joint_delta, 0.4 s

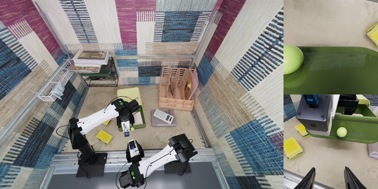R joints 112 98 66 -71 69 102, 51 4 177, 90 28 -35, 30 -95 1, 46. L joints -55 100 96 -84 -6 116, 197 52 180, 7 4 -100, -15 99 2, 75. Camera -123 -54 893, 63 -2 -77, -3 -100 0

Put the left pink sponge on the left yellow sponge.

L498501507504499498487
